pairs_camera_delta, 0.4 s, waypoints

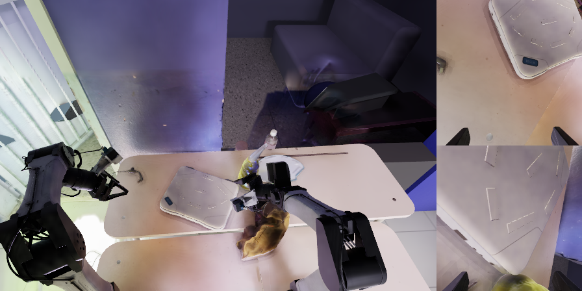R 83 171 850, -65 12 75, -30 -95 -12, 76. L -326 138 749, 59 33 74, 68 28 -67, 71. Camera 800, 2 -68 -73

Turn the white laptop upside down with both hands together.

R: position x=-7 y=+0 z=+8 rotation rx=+2.5 ry=-2.5 rz=-1.8 grip=-1 | L: position x=+4 y=+3 z=+0 rotation rx=-0.3 ry=+3.6 rz=-2.1 grip=-1
